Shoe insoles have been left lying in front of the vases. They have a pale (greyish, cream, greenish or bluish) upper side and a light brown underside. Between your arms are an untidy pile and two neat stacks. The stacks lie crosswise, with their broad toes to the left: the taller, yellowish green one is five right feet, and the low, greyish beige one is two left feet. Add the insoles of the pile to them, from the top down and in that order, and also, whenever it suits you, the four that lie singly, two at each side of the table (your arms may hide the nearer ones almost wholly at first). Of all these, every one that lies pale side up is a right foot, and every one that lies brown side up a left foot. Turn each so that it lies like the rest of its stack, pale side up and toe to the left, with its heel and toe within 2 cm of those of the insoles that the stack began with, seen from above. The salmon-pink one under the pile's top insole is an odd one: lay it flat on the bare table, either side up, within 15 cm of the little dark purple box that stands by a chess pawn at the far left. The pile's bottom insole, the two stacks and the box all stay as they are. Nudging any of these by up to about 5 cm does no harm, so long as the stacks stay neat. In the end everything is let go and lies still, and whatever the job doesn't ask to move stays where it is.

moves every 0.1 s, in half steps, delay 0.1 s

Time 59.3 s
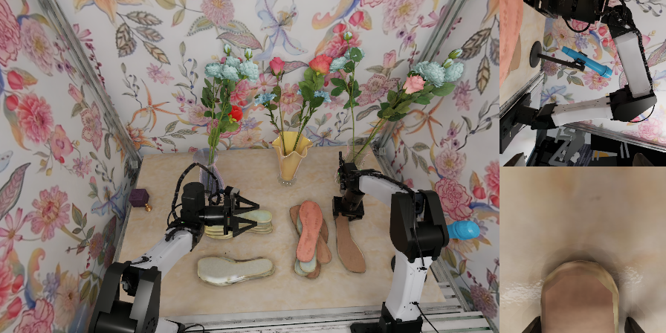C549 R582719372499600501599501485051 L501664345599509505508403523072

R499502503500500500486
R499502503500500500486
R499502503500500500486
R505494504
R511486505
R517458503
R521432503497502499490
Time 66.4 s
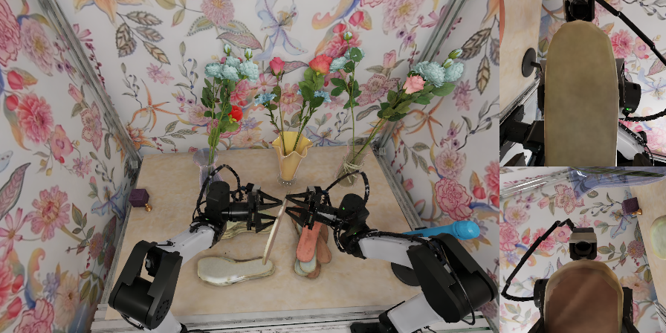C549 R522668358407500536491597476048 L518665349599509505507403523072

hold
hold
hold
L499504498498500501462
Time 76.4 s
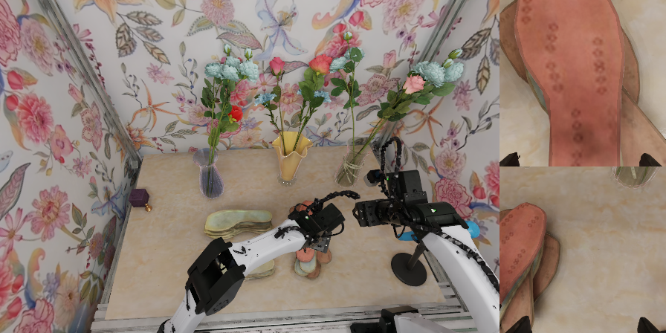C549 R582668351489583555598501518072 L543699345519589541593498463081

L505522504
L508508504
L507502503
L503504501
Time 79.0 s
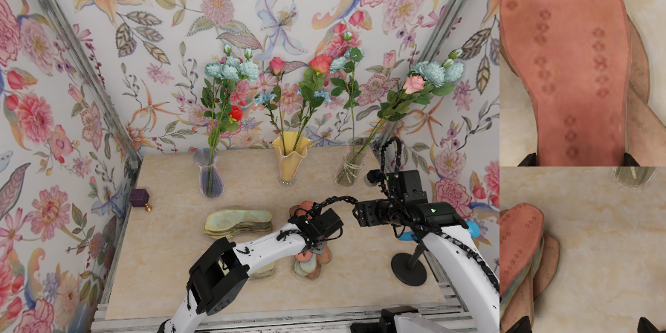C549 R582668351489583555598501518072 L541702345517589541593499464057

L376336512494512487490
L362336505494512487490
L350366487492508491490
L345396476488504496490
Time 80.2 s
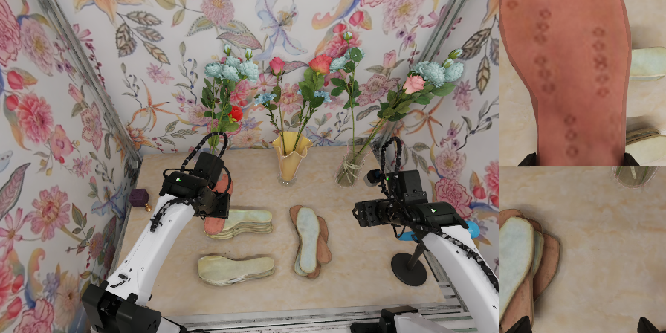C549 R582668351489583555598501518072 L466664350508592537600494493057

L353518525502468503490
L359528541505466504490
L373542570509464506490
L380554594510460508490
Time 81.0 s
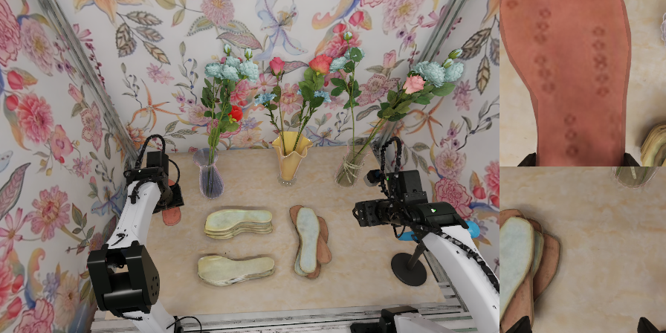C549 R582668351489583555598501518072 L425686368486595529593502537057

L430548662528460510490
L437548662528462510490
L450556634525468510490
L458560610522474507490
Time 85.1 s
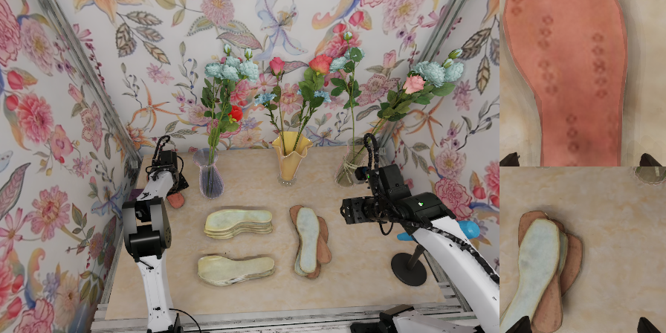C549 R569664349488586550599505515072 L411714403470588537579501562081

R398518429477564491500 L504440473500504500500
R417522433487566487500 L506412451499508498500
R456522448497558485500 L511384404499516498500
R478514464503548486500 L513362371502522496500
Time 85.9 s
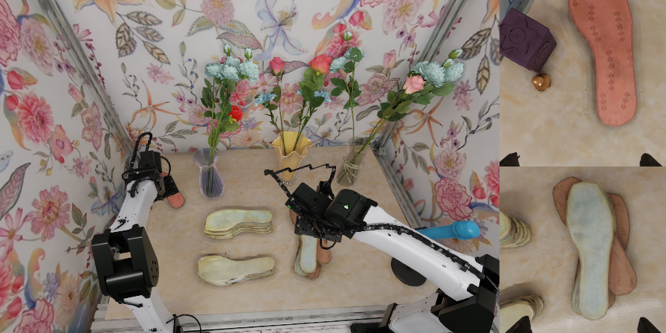C549 R541667337505590542598504481072 L412687378474587543585499553081

R518502495501506490500 L533432325502540499500
R516502494501504490500 L533438322503542501500
R513502494499502491500 L536452330503542501500
R508502494500500493500 L539466338503542501500
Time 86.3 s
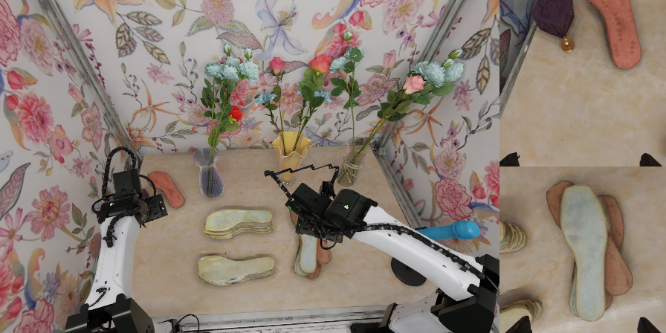C549 R543667337508590543597502478072 L413672351478583551592499540081

R505502497 L540486375499538498500
L542502407496534498500
L536514450494526494500
L532522472493520493500
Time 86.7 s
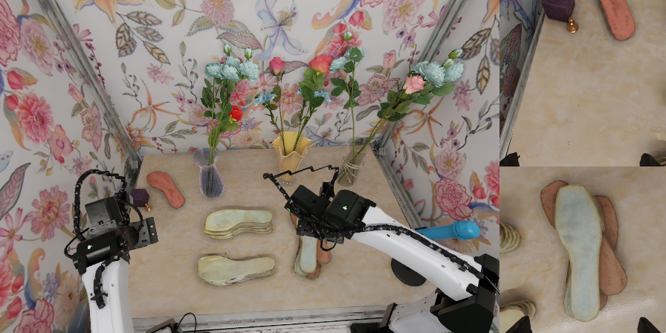C549 R544667337510590543597500477072 L415666332482581556596502529081

L523518485496514493500
L521514488498510494500
L518514491500508493500
L518512491500508493500
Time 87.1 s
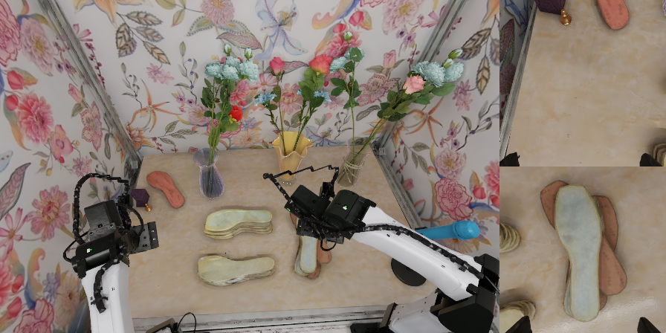C549 R544667337510590543597500477072 L416667331485582555597502524081

L514508493501506494500
L509502496
L506500498
hold
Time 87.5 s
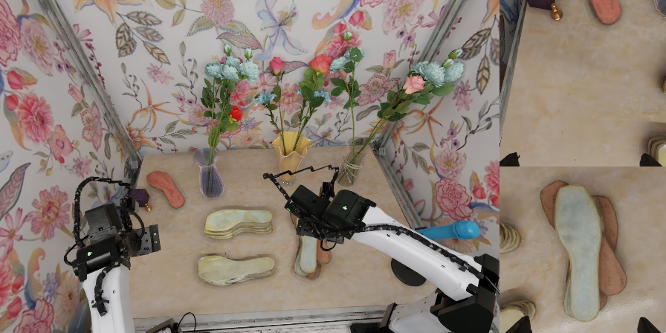C549 R544667337510590543597500477072 L418668330488582555598499522081

hold
hold
hold
R472514516505498511500
R446528531511498524500
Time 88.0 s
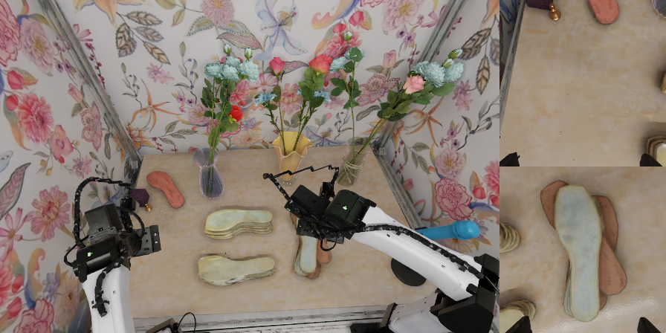C549 R543667337510590543597500477072 L418668330489582556598499521081

R442576529508498526500
R447616521503498522500
R471644503497498517500
R484648491496498512500
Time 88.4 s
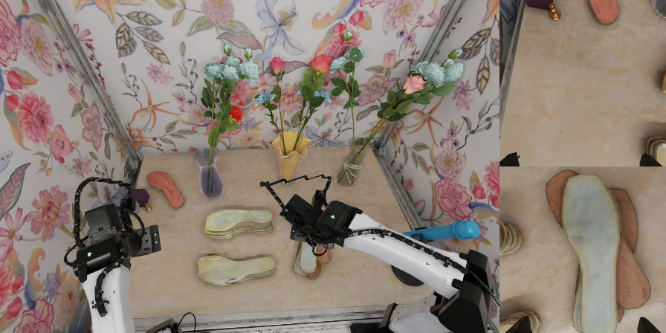C549 R540682338507590543597503478072 L418668330489582556598499521081

R496632486494500509500
R499612484494500506500
R494574492497500507500
R494554494496500505500
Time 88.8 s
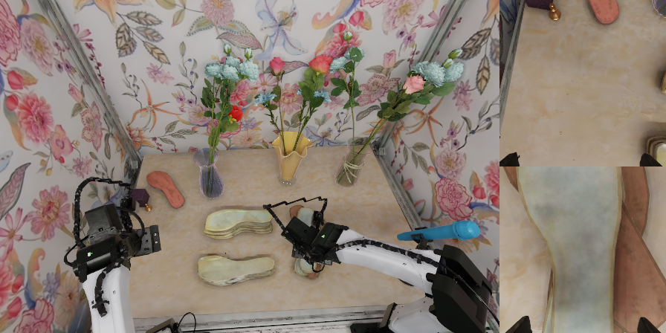C549 R544704334509592538598499478072 L418668330489582556598499521081

R487526499499500506500
R487512502499500506500
R490508499
R493508497
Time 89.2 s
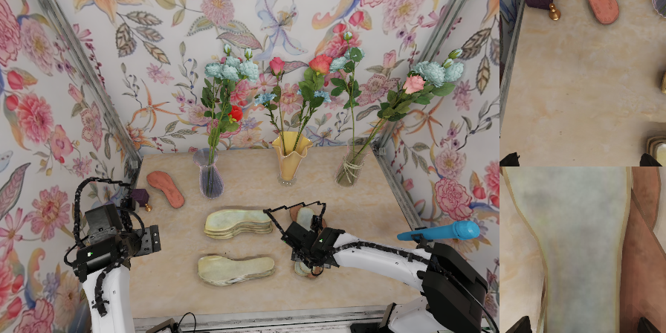C549 R544708334508592539598500479072 L418668330489582556598499521081

R493508497
R495508496
R495508496
R498506497
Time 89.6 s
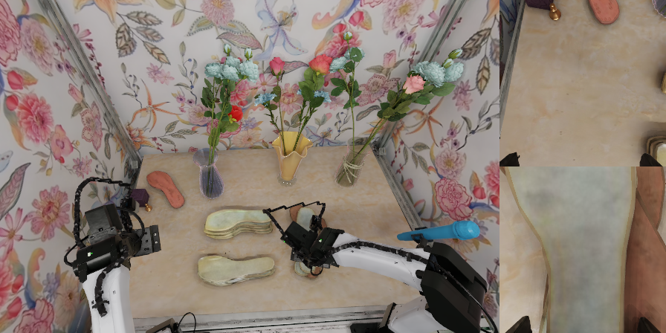C549 R543708334508592538598501479072 L418668330489582555598499521081

R499504498
hold
hold
hold
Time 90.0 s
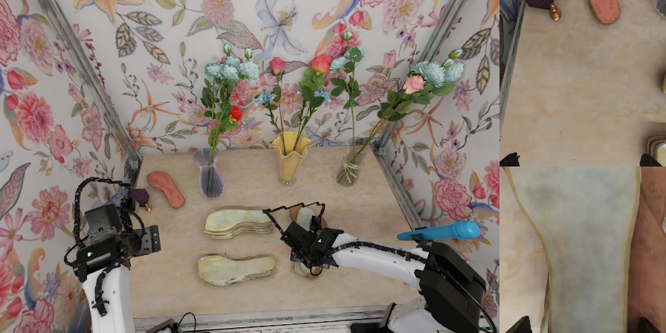C549 R543709334507592538598501479072 L418668330489582555598499521081

R502500499500502500483
R502502499500500500483
R502502499500500500470
R500502500500500500479
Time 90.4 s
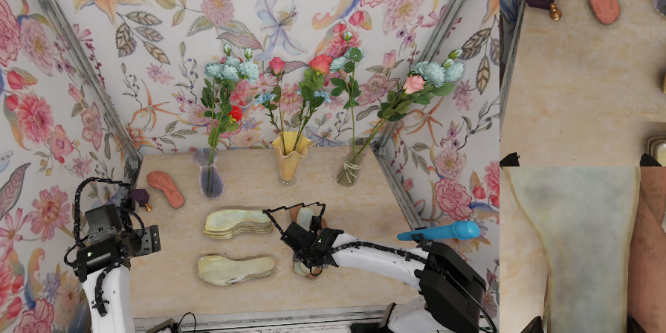C549 R543709334507592537598501478053 L418668330489582555598499521081

R498500501500500500485
R500500500500500500485
R500500500500500500485
R498488501
R498478501
R485448510497488499490
R472420519493474497490
R443392538486444497490
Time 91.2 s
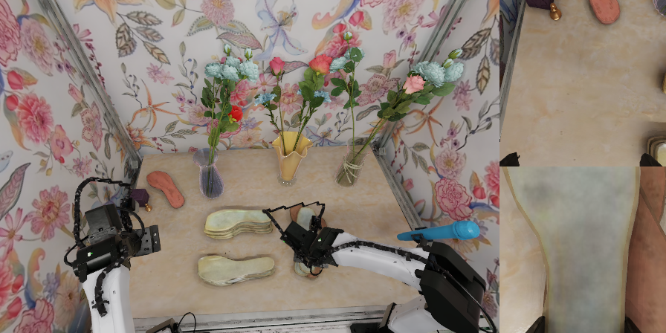C549 R542707334507593536598501480051 L418668330489582555598499521081

R429388549478418493490
R422404556475392488490
R420422553474376486490
R417446548477364491490
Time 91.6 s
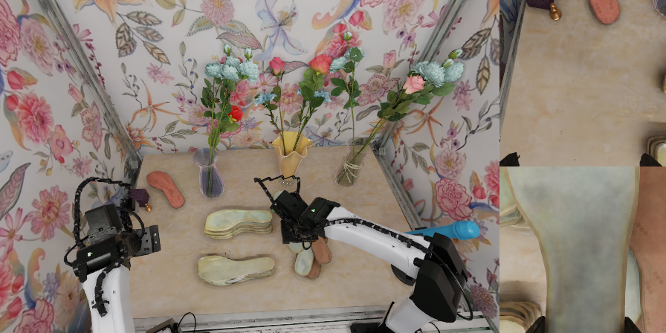C549 R528690344494595530599501516051 L418668330489582555598499521081

R413458546482358498490
R411478547492356506490
R407490547498354511490
R410508545505360518490
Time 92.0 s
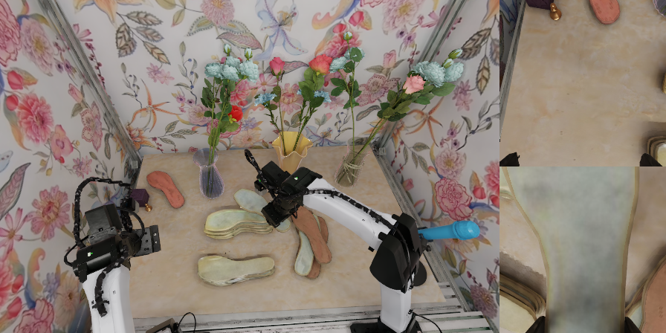C549 R513685355481597515570503571051 L418668330489582555598499521081

R412520544508368523490
R434532531510394522490
R449536524510416522490
R469534511507444517490
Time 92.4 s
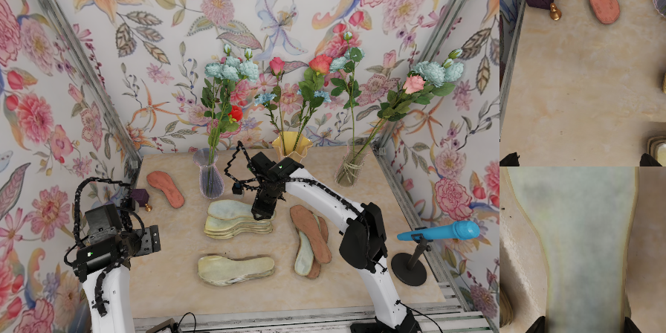C549 R501692363469595501520505598051 L418668330489582555598499521081

R478530510507466517490
R486522507504482514490
R492518506502490511490
R491494511503492512490
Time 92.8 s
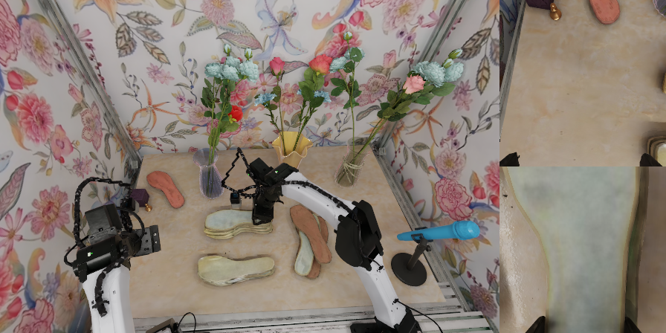C549 R499699363467594496503505600051 L418668330489582555598499521081

R491484511503494512490
R494484509502496511490
R496486508501496509490
R497486507501496509490
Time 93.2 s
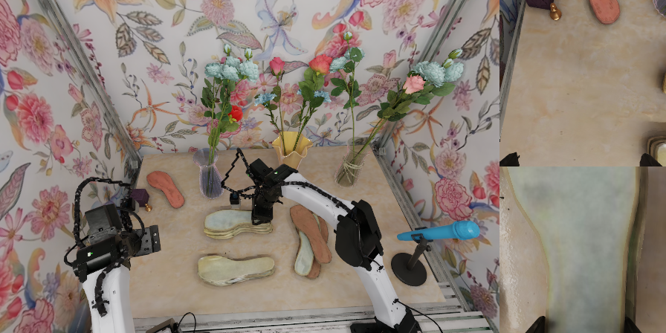C549 R498700363466594497502504600051 L418668330489582555598499521081

R498486504501496509490
R498486504500498507490
R498488501
R497486499
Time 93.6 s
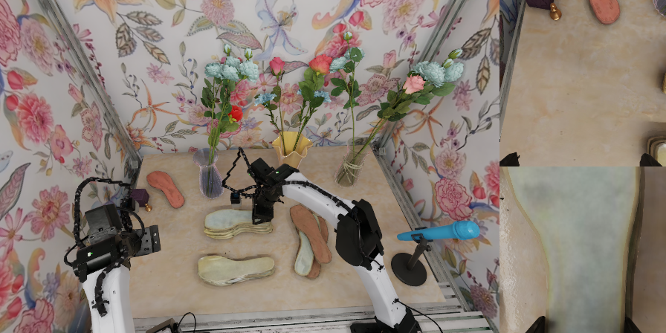C549 R498700364464593496501504600051 L418668330489582555598499521081

R497486499
R498486501
R498488501
R498488501
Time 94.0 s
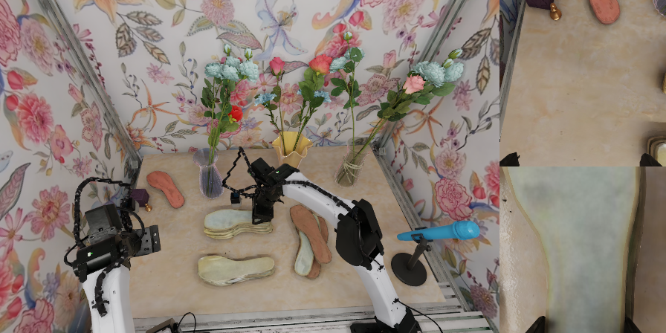C549 R498700364463593496500505600051 L418668330489582555598499521081

R499488503
R499488503
R498490501
R499492503
R499494503
hold
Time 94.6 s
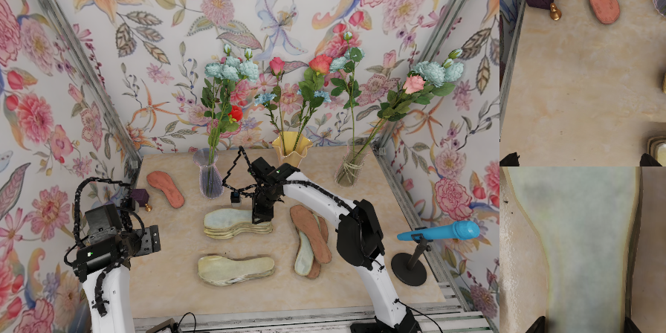C549 R498699364462593496500504600051 L418668330489582555598499521081

hold
hold
hold
R502504499
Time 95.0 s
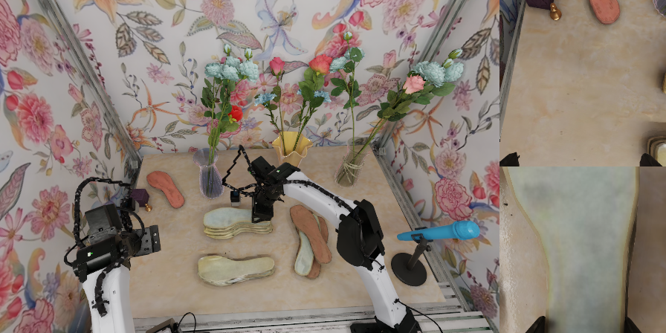C549 R498698364462592497500503600051 L418668330489582555598499521081

R506502501 L511494502506510501500
R509502506501500497490 L524490503513518501500
R509502506502500499524 L556480508529542505500
R506502506502500499524 L585468513543562507500
R504504502502500499518 L611458520558584512500
R503504501 L629448525569598517500
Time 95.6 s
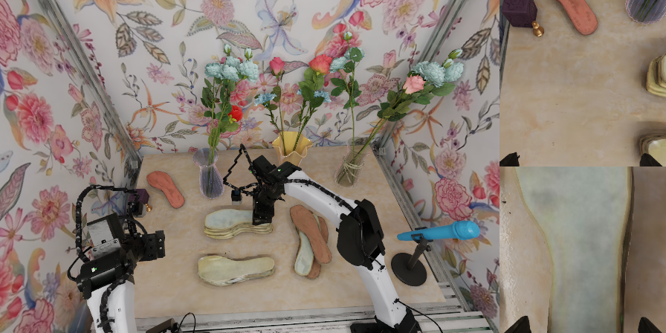C549 R499698365462592497501504600073 L425667329497574567600500505081

R503492501 L637446526576604521500
R503480501 L640444527582608522500
R523450495502512496500 L641440524587608526500
R542426487501526494500 L639440521591606526500
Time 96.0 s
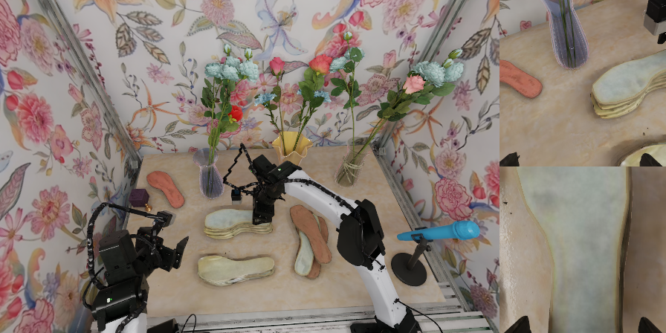C549 R498696365462592498501503600073 L444663332528549583591515461081

R584414468502552492506 L640438515597604527500
R619414455499574488506 L635434509601600526500
R648434445498594489500 L635436504608598525500
R653446452503606493500 L630440500609594524500
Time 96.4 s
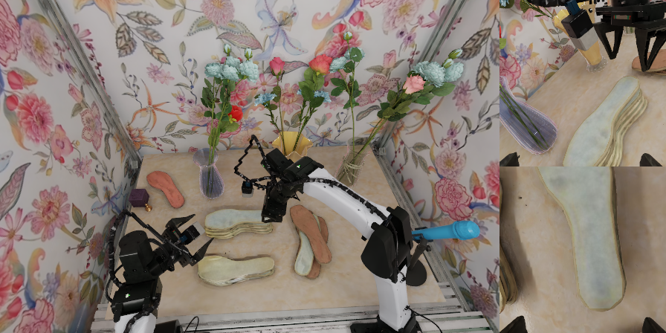C549 R511680358463593508522501597079 L465659335565522573560545433081

R658470453503616498500 L628448494614590520500
R659480457507620503500 L624446488619588517500
R649492464510618508500 L614452480619580513500
R640500469511614509500 L603458475616574509500
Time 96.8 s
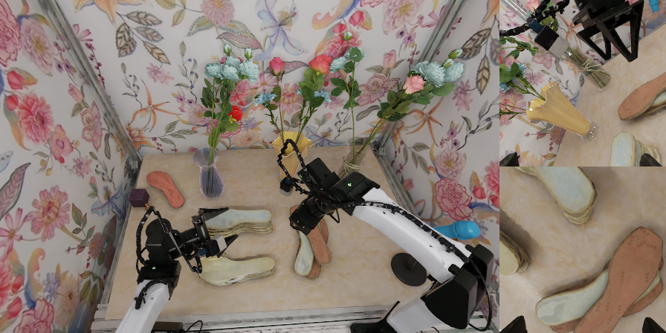C549 R536670346472592527568499573079 L485659338591503541525576440081

R605510485511592509500 L575458472600558503500
R577516497507572507500 L554454476585544501500
R543520510504546502500 L527462480559526499500
R520522516502528499500 L513474484536514500500
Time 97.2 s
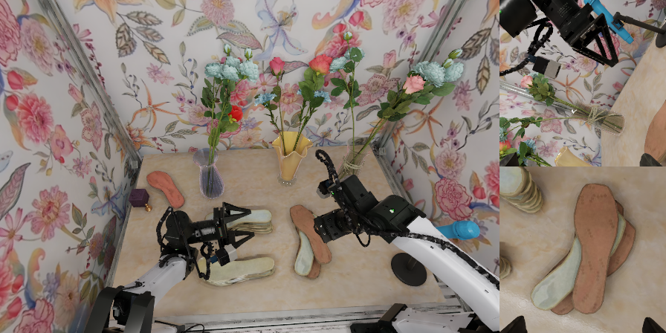C549 R552668340480589542592501540079 L498656336599494513509595470081

R508522516501518497500 L506486491519508499500
R506522516502512496500 L503494498509504499500
R506522516501510494500 L504496499
R504520514501508494500 L504500502
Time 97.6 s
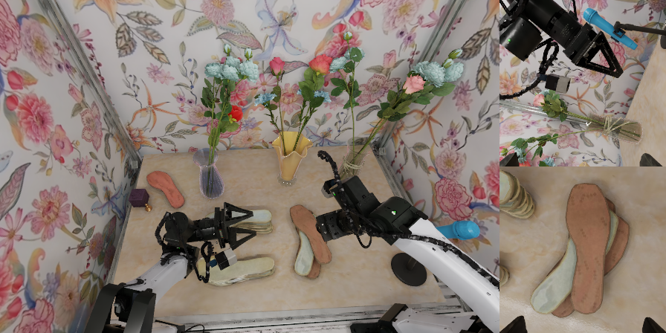C549 R553668340482588543594502533079 L498654334599492508509598482081

R503516512499506496500 L504500502
R501514509
R501512504
R501508502
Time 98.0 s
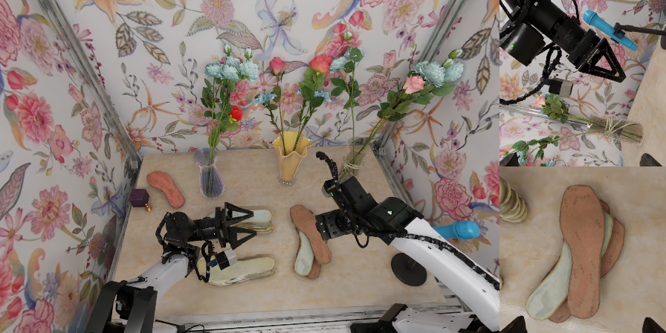C549 R554670342485588544595501531079 L499654334599492507509598482081

hold
hold
hold
R484506523508500504500
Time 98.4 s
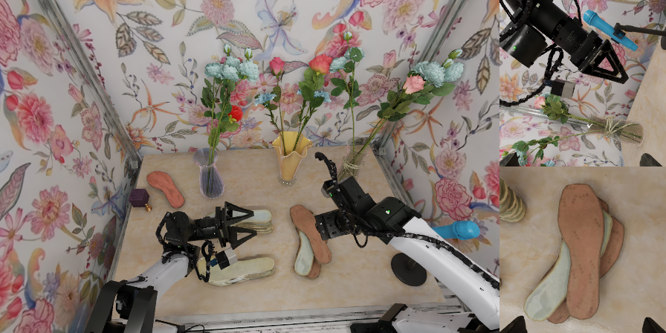C549 R554670342486589544595500530079 L499653334599492507509598482081

R469512547516500509500
R462560561512500504500
R461600564506500501500
R472636548498498494500
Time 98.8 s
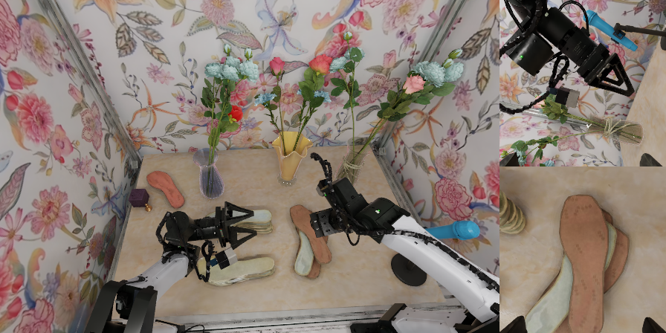C549 R551677347485587546595500530079 L499654335599492507509598481081

R482648534494498492500
R496628515496498493500
R502608506496498493500
R504570502498498497500
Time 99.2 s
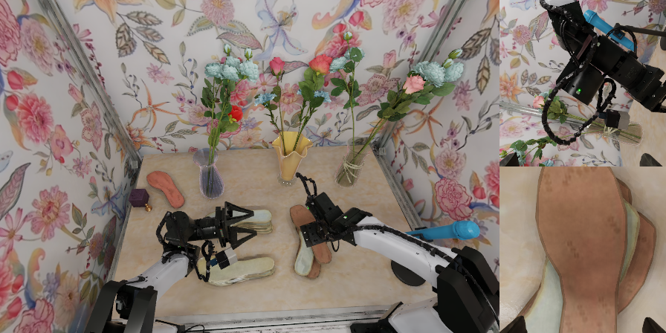C549 R550703349492592538595496530079 L499654335599492507509598481081

R504544502499498498500
R501516504
R498504504
R498500504
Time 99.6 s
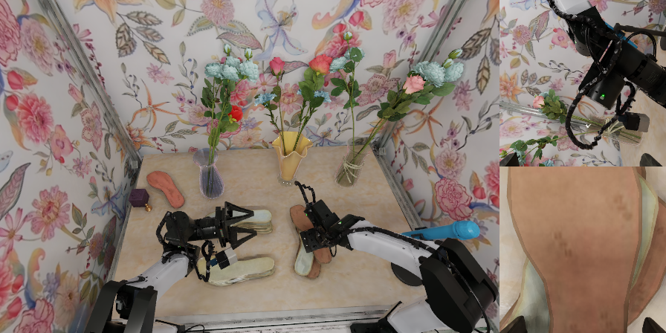C549 R551710348494593536595495529079 L499654335599492507509598481081

hold
hold
hold
hold
